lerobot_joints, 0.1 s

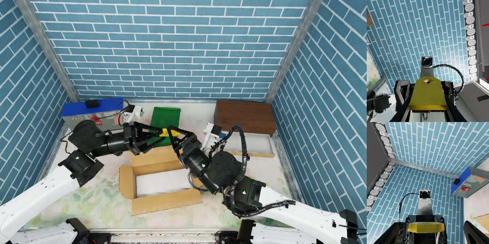R joints 66 52 52 6 26 73, 210 -34 402, 77 63 7, 21 -14 -97, 80. L joints -36 64 54 21 45 -86, 212 7 404, 15 -98 14, -21 11 97, 40. Camera -132 -48 875, 64 -2 -77, -1 -100 2
{"right_j1.pos": 65.6, "right_j2.pos": 52.4, "right_j3.pos": 51.9, "right_j4.pos": 6.5, "right_j5.pos": 25.9, "right_j6.pos": 73.1, "right_grip.pos": 85, "left_j1.pos": -36.1, "left_j2.pos": 64.0, "left_j3.pos": 53.9, "left_j4.pos": 20.9, "left_j5.pos": 44.5, "left_j6.pos": -85.9, "left_grip.pos": 42}

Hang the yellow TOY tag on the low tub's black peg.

{"right_j1.pos": 65.2, "right_j2.pos": 52.5, "right_j3.pos": 51.6, "right_j4.pos": 8.2, "right_j5.pos": 24.5, "right_j6.pos": 74.3, "right_grip.pos": 85, "left_j1.pos": -36.1, "left_j2.pos": 64.0, "left_j3.pos": 53.9, "left_j4.pos": 20.9, "left_j5.pos": 44.5, "left_j6.pos": -85.9, "left_grip.pos": 0}
